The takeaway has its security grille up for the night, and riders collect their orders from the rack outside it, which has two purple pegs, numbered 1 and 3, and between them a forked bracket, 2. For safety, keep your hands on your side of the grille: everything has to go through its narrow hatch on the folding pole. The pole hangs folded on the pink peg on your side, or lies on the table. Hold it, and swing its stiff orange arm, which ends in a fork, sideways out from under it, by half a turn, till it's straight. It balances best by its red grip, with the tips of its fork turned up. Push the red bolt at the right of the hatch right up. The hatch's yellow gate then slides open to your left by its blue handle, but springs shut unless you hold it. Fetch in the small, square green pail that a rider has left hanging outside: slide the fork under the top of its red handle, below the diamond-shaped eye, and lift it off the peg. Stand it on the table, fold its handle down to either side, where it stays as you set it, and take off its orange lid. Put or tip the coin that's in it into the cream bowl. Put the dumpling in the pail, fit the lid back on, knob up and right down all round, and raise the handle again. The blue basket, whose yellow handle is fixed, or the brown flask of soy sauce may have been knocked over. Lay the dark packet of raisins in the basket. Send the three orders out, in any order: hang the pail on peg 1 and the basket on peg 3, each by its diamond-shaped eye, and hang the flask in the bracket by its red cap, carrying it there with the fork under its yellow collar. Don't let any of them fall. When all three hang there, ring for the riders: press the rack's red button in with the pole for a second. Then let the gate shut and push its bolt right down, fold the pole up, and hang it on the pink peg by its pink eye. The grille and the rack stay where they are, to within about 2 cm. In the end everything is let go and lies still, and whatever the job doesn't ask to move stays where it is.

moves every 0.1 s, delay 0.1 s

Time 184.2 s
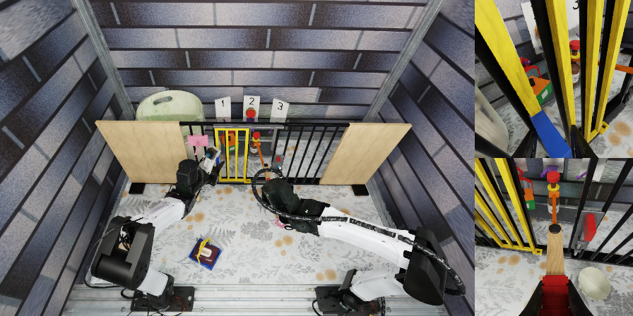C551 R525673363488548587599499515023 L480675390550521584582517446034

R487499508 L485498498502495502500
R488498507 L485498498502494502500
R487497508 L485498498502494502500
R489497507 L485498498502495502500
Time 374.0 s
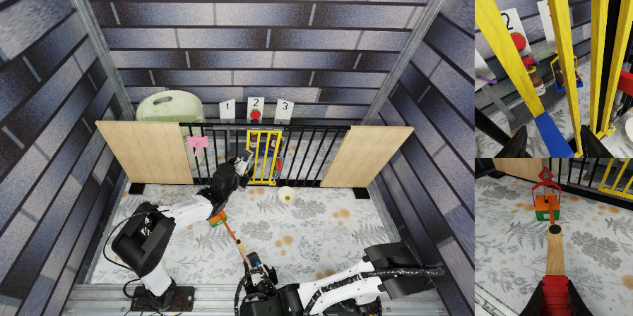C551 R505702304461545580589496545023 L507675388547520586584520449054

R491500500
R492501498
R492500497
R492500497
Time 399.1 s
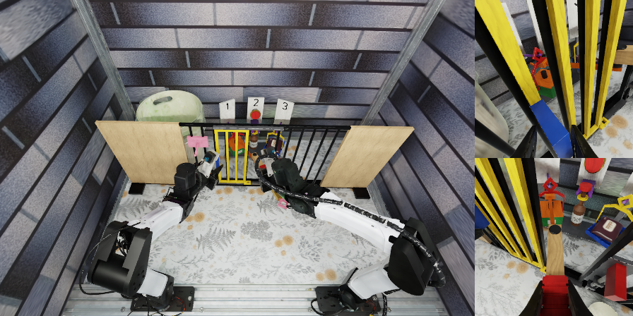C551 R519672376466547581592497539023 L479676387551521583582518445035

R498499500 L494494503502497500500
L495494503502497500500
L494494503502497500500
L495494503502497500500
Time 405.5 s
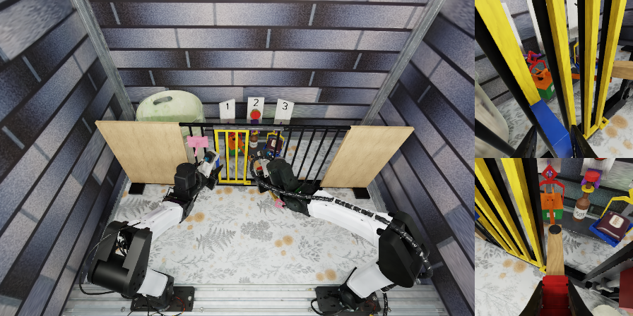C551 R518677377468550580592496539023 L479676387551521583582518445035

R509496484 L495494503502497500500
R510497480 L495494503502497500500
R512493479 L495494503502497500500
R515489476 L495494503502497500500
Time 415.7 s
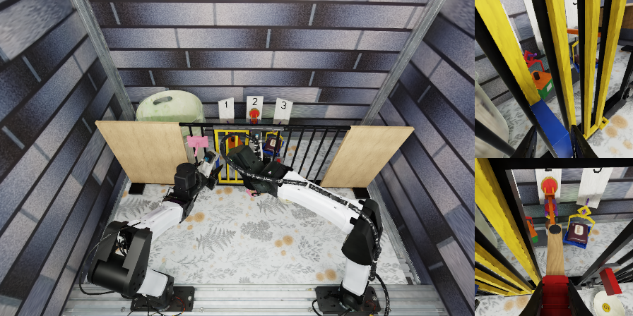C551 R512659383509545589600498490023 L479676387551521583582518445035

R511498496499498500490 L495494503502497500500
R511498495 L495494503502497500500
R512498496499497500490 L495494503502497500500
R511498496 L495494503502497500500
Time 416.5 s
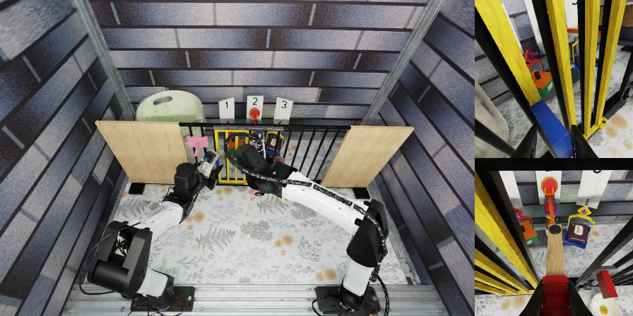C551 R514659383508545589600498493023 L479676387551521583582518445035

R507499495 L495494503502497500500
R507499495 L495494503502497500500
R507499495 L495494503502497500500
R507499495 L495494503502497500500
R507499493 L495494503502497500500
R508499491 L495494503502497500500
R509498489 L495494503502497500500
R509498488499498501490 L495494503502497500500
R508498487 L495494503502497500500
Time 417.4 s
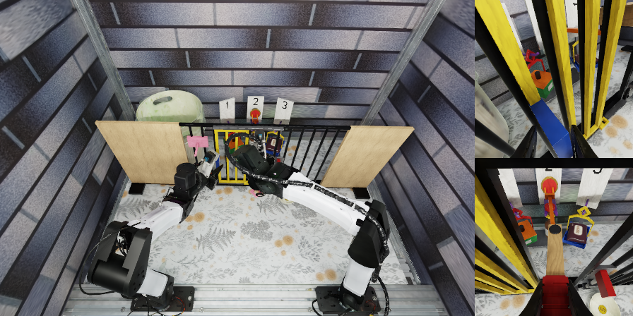C551 R514659383508545589600497493023 L479676387551521583582518445035

R507498487 L495494503502497500500
R506498487 L495494503502497500500
R506498486499498500490 L495494503502497500500
R507497482 L495494503502497500500
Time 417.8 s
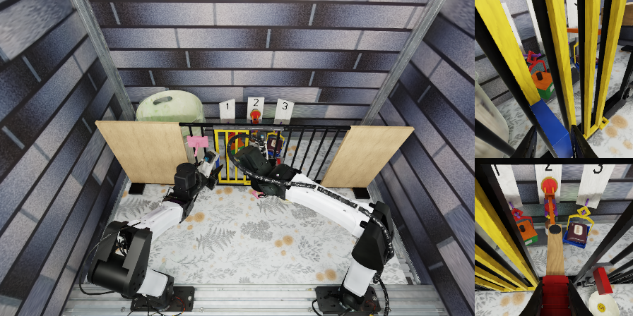C551 R515659382506545589600498494023 L479676387551521583582518445035

R508497479 L495494503502497500500
R508497478499497499490 L495494503502497500500
R508497477499497499490 L495494503502497500500
R507498477499497499490 L495494503502497500500
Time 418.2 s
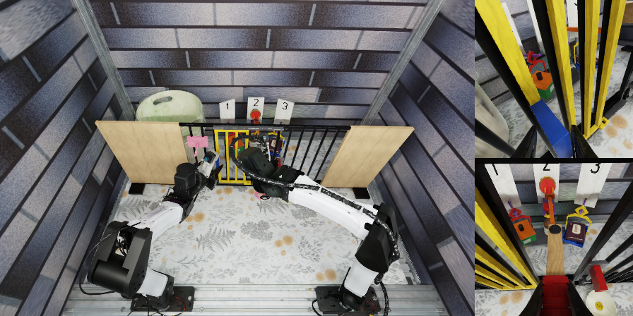C551 R517659380506545589600498494023 L479676387551521583582518445035

R506498477499496499490 L495494503502497500500
R504499477499496499490 L495494503502497500500
R503500479498497498490 L495494503502497500500
R501500482498497498490 L495494503502497500500
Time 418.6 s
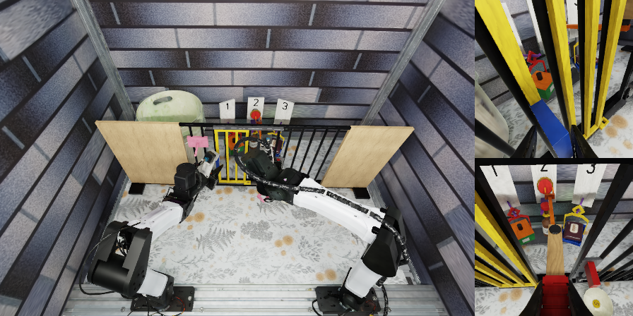C551 R519658378505545589600499495023 L479676387551521583582518445035

R501501483498497498490 L495494503502497500500
R501501484498497498490 L495494503502497500500
R501501484498497498490 L495494503502497500500
R502501486498498498490 L495494503502497500500
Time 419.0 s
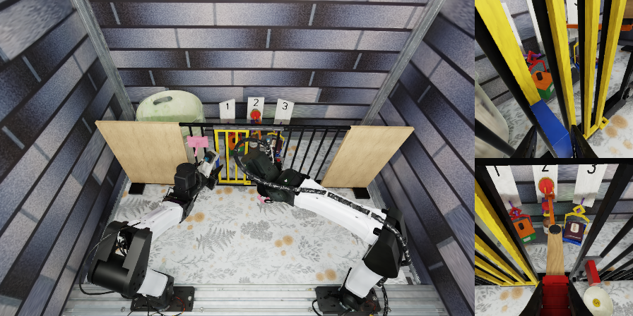C551 R518658377504545589600499496023 L479676387551521583582518445035

R503502490498499498490 L495494503502497500500
R503504495 L495494503502497500500
R503506498 L495494503502497500500
R501505499 L495494503502497500500
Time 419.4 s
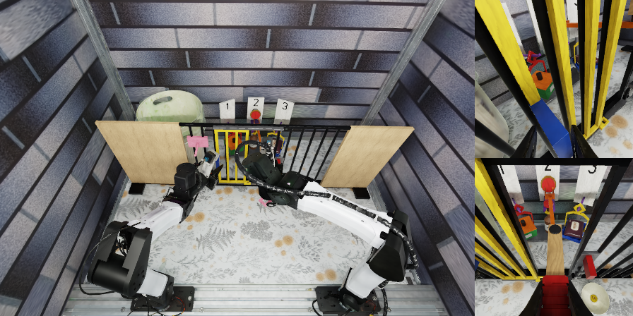C551 R519657374503546589600498498023 L479676387551521583582518445035

R500502500 L495494503502497500500
L495494503502497500500
L495494503502497500500
L495494503502497500500
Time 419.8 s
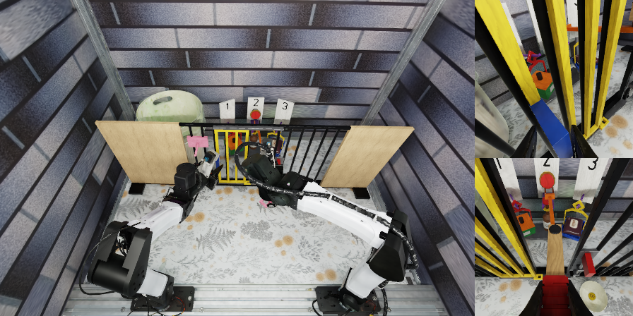C551 R519659374504547588600497498023 L479676387551521583582518445035

L495494503502497500500
L495494503502497500500
L495494503502497500500
L495494503502497500500
L495494503502497500500
L495494503502497500500
L495494503502497500500
L495494503502497500500
L495494503502497500500
L495494503502497500500
L495494503502497500500
R501500487501503501490 L495494503502497500500
R503502473501506502490 L495494503502497500500
R503510461501506502490 L495494503502497500500
R506517457500506501490 L495494503502497500500
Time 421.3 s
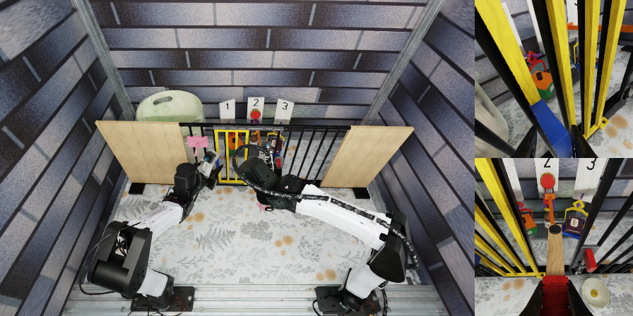C551 R517658369504545589600499496023 L479676387551521583582518445035

R513525458499506499490 L495494503502497500500
R515529462499506497490 L494494503502497500500
R515524474499506496490 L495494503502497500500
R515520475499506496490 L495494503502497500500
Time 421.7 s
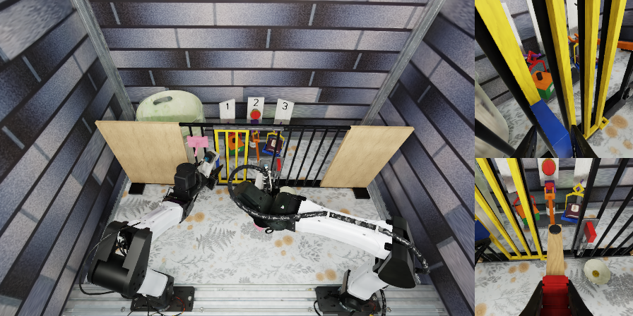C551 R516664356505546589600501494023 L479676387551521583582518445035

R514517474500506497490 L495494503502497500500
R514521469499505496490 L494494503502497500500
R514524466499505494490 L495494503502497500500
R516523467499506493490 L495494503502497500500
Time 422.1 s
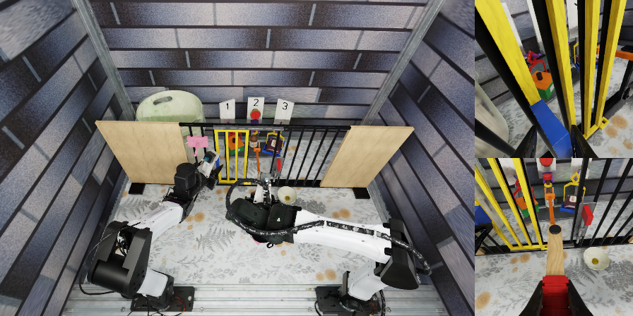C551 R515668347505546589600504492023 L479676387551521583582518445035

R518523468499506492490 L495494503502497500500
R514520467500505493490 L495494503502497500500
R510515466501504495490 L495494503502497500500
R508512467501502499490 L495494503502497500500
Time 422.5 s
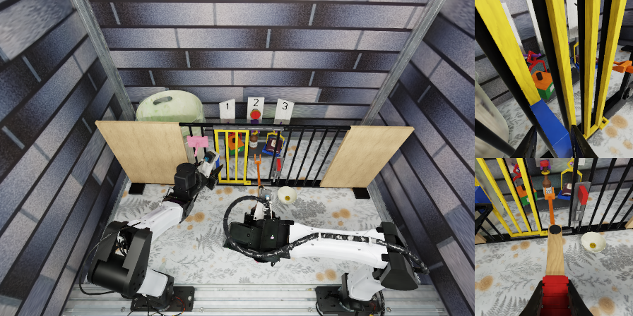C551 R515672336506548588599505491023 L479676387551521583582518445035

R506510471502502503490 L495494503502497500500
R510513477502501506490 L495494503502497500500
R515519481502500507490 L495494503502497500500
R524525486503499508490 L507494504502494500500
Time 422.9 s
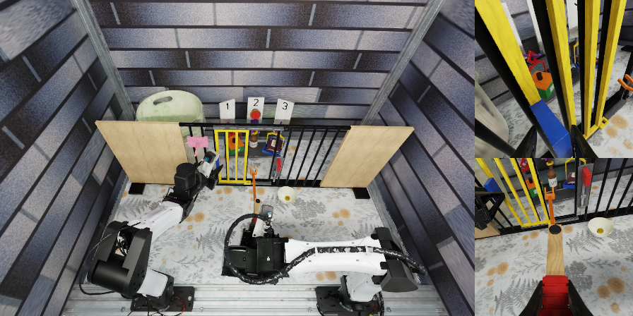C551 R512675326500548588598516492023 L479676387551521583582518445035

R527524489503499512490 L519494506502492500500
R527524492503499515490 L533494505502493500500
R525525494503499516490 L542494505502496499500
R517519497503499511490 L535495506501498498500
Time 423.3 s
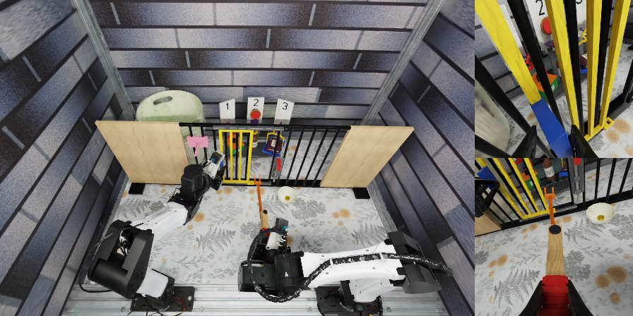C551 R519684321491548588596529494023 L484676386546522586584521450035

R510510500503500506490 L538495506501499497500
R504502502503501502490 L542495505501500497500
R506502502503501499490 L537495505501500497500
R510503503503501496490 L539496501501501496500
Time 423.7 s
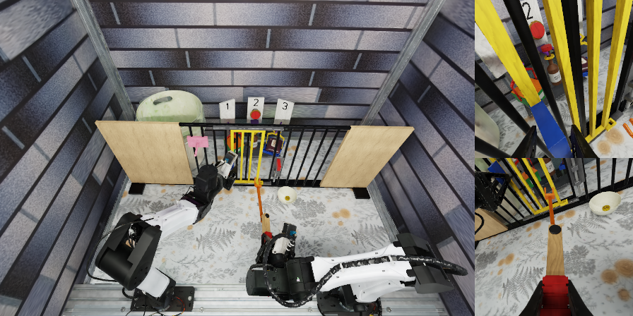C551 R520686320484546587592540495023 L496676387544522587584523452035

R511503503503501495490 L542496497500502496500
R511503502502501495490 L537500483499503497500
R508502502502501496490 L529504470497503498500
R506501501501501496490 L520506472497503499500
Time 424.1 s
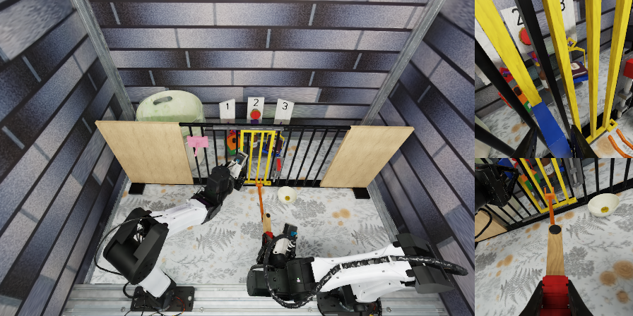C551 R522687320486545588592538496023 L502675385543521588585523453035

R505501501 L517510465493505501500
R503501500 L518515461490507504500
L530515463486511507466
L542512467483515510466
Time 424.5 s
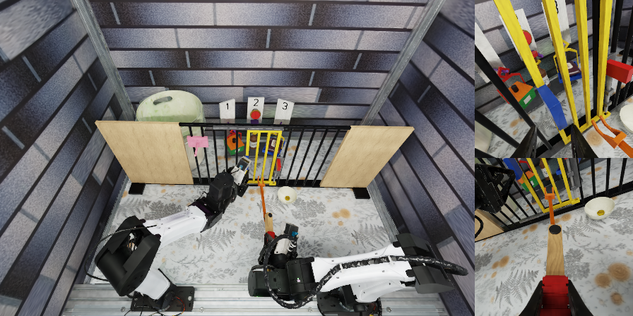C551 R523687320487544589593536495023 L504673377543522588585524453025

L548503482484515509486
L551494491486514507500
L551499493486514507500
L552509495486514508500
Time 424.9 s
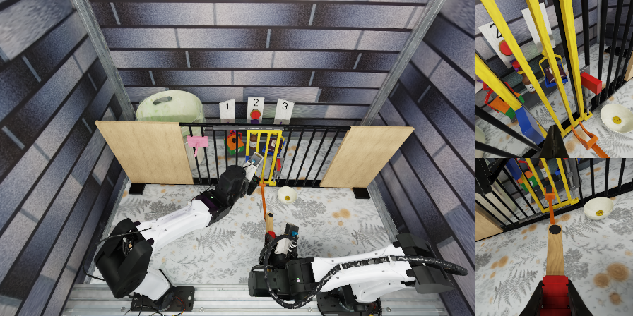C551 R523687320488545589593535495023 L513666376547529583580525446000

L551514496486514507500
L548514497488513505500
L540515493490512504500
L537517492491511503500
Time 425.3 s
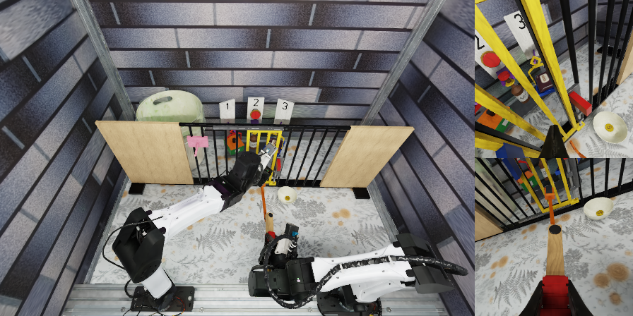C551 R523687320488545589593536495023 L523662380549536579577526441000

L536518493491511503500
L536518495492510502500
L535518493492510502500
L532518491493510501500
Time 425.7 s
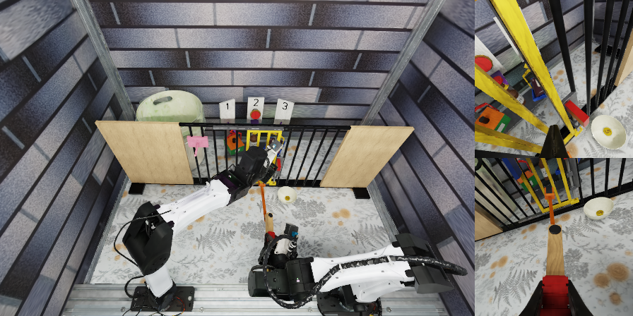C551 R523687320488545589593535495023 L527663383549539578575525439000

L531516491493510501500
L531515490494510501500
L532515491494510501500
L531516491494510501500
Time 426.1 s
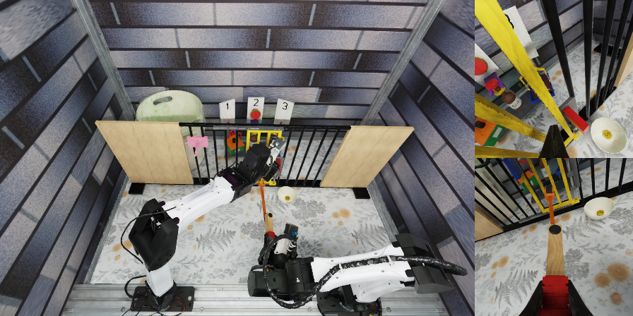C551 R523687320488545589593536495023 L529663385550540577575525438000

L529517489494509501500
L526517487494509501500
L525516485494509501500
L525515485494509500500
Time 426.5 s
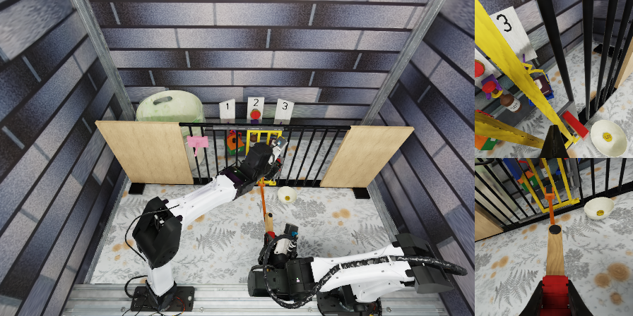C551 R523687320488545589593536495023 L531663386550541576574525438000

L525515486494509500500
L525514486494509500500
L521514487495508500500
L512510491496505500500
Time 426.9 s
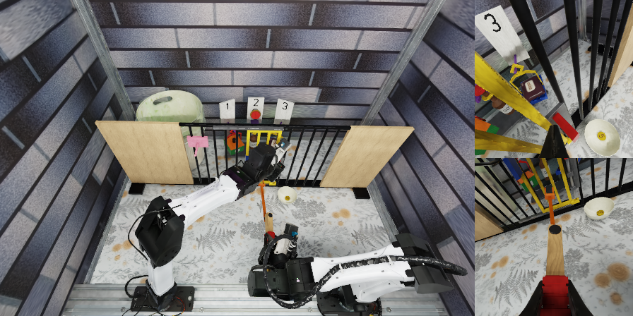C551 R523687320488545589593536495023 L535665384553543573571524434000

L504505496498502500500
hold
hold
hold
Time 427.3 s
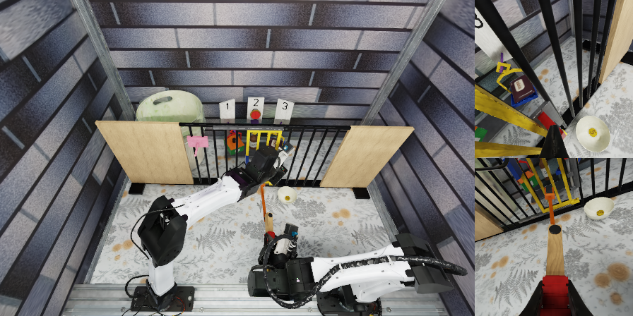C551 R523687320488545589593536495023 L537668382556545570569522431000

hold
L503502506
L506504511
L509507515
L509508517
L506503511
L503498507
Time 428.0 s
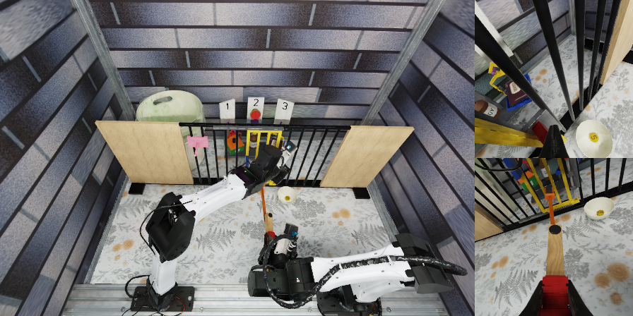C551 R523687320488545589593536495023 L541672385555547569568522430000

L500498505
L500501505503500497500
L499508505502500497500
L499516504
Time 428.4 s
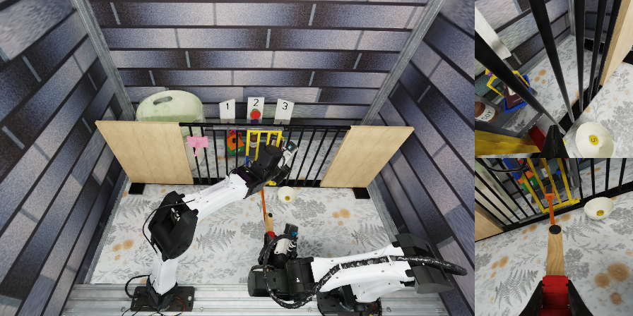C551 R523687320488545589593536495023 L541671386556545569568522430000

L497517503
L496518504
L496517504
L496520503
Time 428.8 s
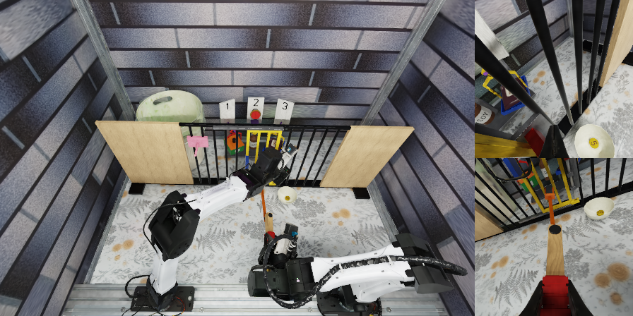C551 R523687320488545589593536495023 L542673386558543569568521430000

L495519503
L495521503499499503500
L494523503498499503500
L494525502498499503500
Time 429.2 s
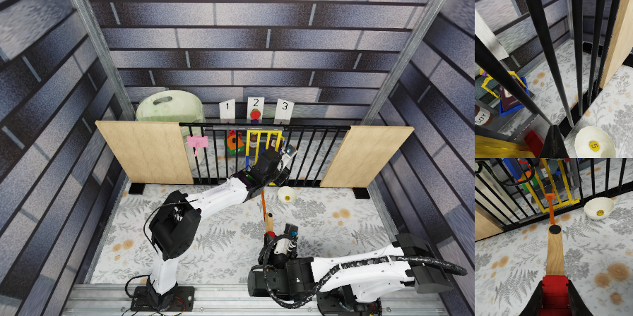C551 R523687320488545589593536495023 L542674386558542570569521430000

L493527502498499503500
L493525502498499503500
L493522502498499504500
L493519502498499503500
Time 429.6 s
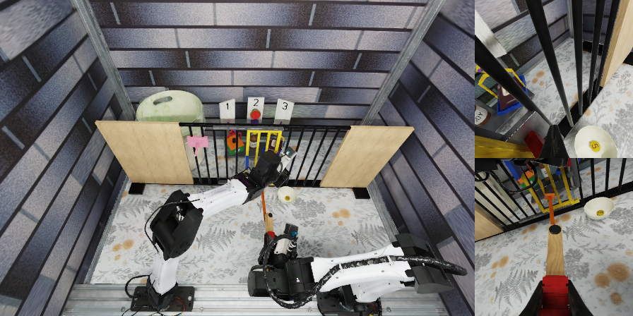C551 R523687320488545589593536495023 L542677386558542570569521430000

L493518502498499503500
L493518502498499503500
L493517502498499503500
L494516501498499503500
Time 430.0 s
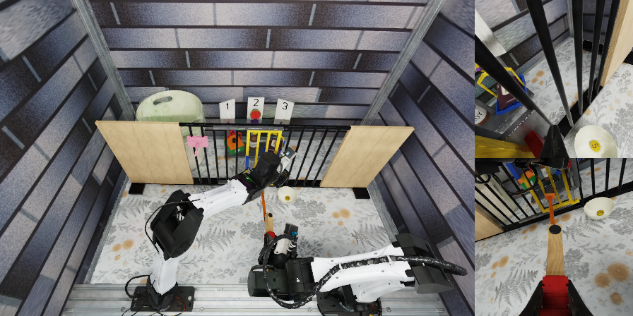C551 R523687320488545589593536495023 L542678386558542570569521430000

L495512501498499503500
L495512501498499503500
L495512500498499504500
L496512500498499504500
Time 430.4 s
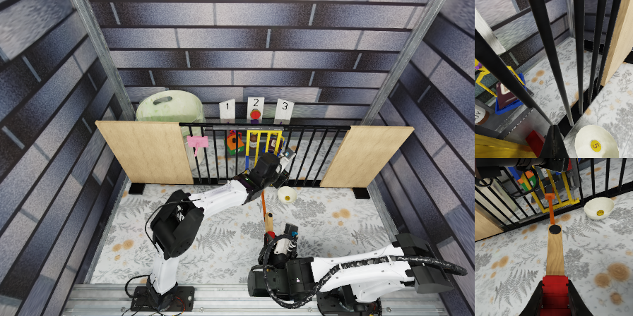C551 R523687320488545589593536495023 L542678386559541570569521430000

L496512500497499504500
L496511500497499504500
L496511500498499503500
L496511499498499503500
L496511499498499503500
L494500494497500503500
L491490488497501503500
L489475482499503500500
L487462476501506496500
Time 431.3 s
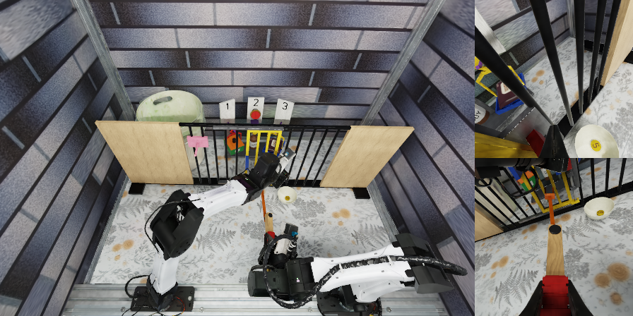C551 R523687320488545589593536495023 L541678386558542570568521430000

L478459471503510490500
L472455468505513485500
R496493493498496511490 L464456466507516480500
R492486486496493522490 L464445467511518474500
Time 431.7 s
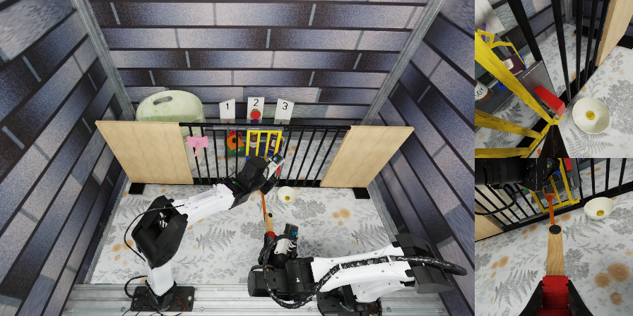C551 R523687320487544589593536495023 L529683378559550563565516426000

R492481481495491529490 L466432467516520469500
R495479480494491530490 L468424467519521467500
R494479481495491529490 L468425466520522467500
R492479480495490529490 L466431464519523469500
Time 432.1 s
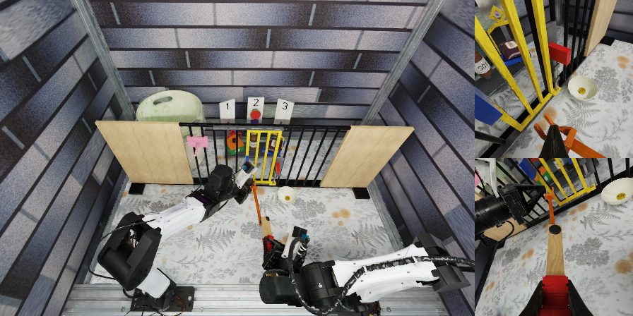C551 R521681314468543584581559501023 L510684370572541556560504420000

R492479482495489529490 L465436464519522471500
R491479484494488529490 L463436464521520472500
R491479490494488529490 L460443467521517475500
R491479492493487530490 L457452470520514479500
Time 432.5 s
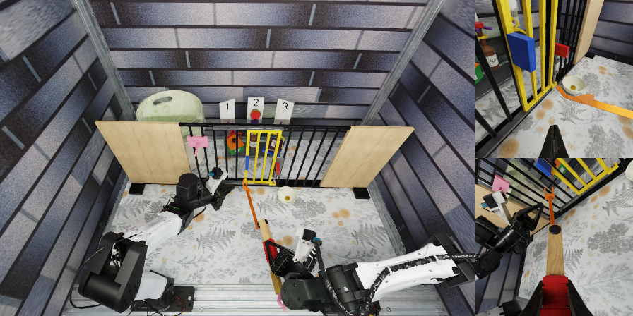C551 R520674309449535579561579505023 L492683363583524551554491416000

R491478498494487530490 L476453476520513485500
R491476502494487531490 L496450480520513490500
R491474506494488531490 L511448483521513493500
R490472506495487532490 L512453486520510495500
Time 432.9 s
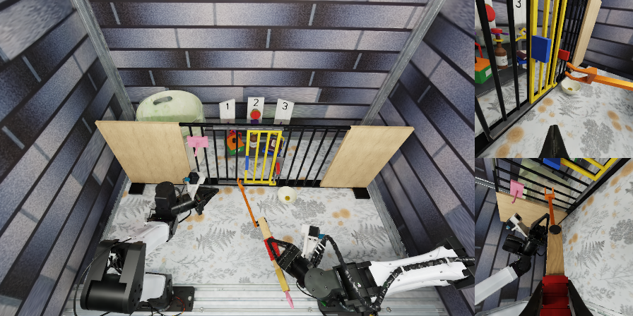C551 R521671310436525572540592504023 L480682360586512549551485415000

R489471505496486532490 L510457489519508496500
R490470504497486533490 L509459490518507497500
R490473498498487526490 L507464492516506498500
R490475493500488520490 L505472495513504498500
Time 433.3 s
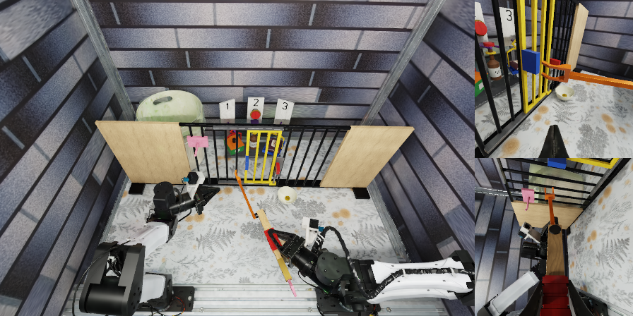C551 R521668315428513569518598500023 L482676357589507545546489412000

R492476491500490515490 L503480500509502499500
R494481492500492513490 L501488502506500499500
R496484494500494511490 L500494503503499500500
R497485495500495510490 L500498502
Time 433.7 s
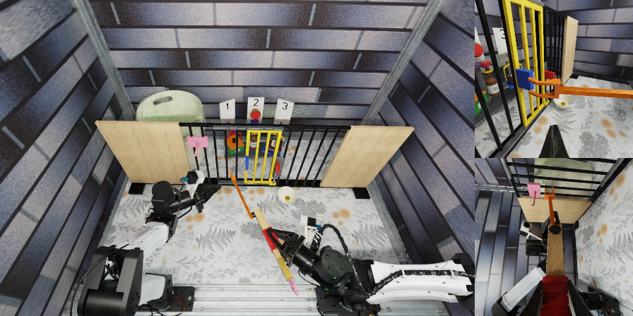C551 R519666315424509565512599500023 L483670356590501543543497410000

R498486496501496509490 L500500502
R499489497501497507490 L499501502
R499492499500498505490 L499502502
R500494499500499503490 L499502501
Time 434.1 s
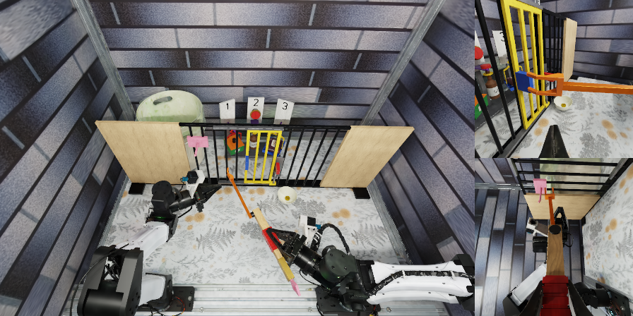C551 R518663314421504562505600500023 L483670356591501542542498409000

R500497500 L499502501
L499502501
L499502501
L499502501
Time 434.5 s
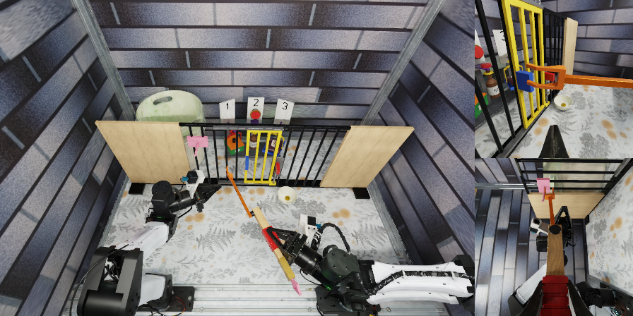C551 R518662314421502561503600500023 L483670356590501543543498410000

hold
hold
L508501507501498500500
L517501514501496500500
L525502517501497500500
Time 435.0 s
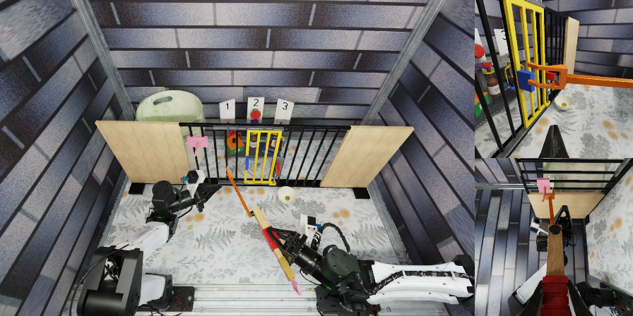C551 R518662314421502561503600500023 L484670357590501544544497410000

L527502520501497501500
L527502517502498501500
L529503514502500500500
L519503510
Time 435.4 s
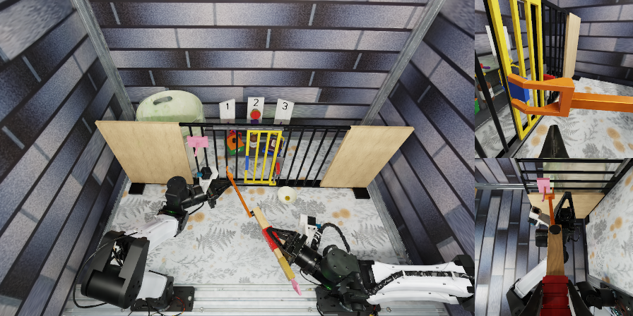C551 R518662314421502561503600500023 L494671361590503543543497410000

L509502507
L501494505500498500500
L501488504499499501500
L501482503
